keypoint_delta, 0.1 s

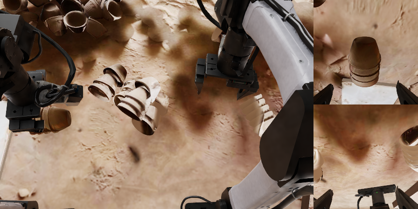R 190 542 278, 3 98 -20, 99 -6 -15, 90. L -237 575 231, -1 100 -1, 13 -1 -99, 91. Camera 681, 7 91 40, 100 -7 0

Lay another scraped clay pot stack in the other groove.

R579513506512494447519498530 L500500500501500495499501504
